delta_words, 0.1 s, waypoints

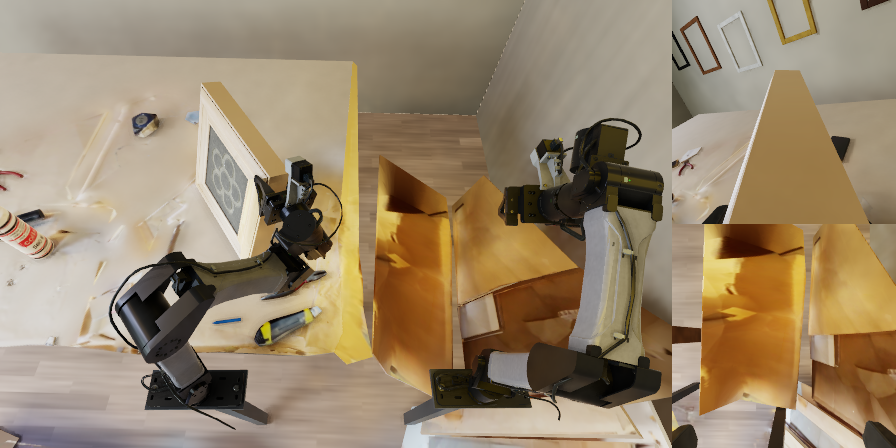R 371 623 398, -2 90 44, 100 3 -1, 92. L -127 640 487, -54 -6 84, 78 33 52, 57. Camera 936, 1 86 51, 100 -1 0

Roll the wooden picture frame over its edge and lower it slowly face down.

R right 0 open 1 L right 10 down 11 away 2 tipaway 1 cw 3 close 41
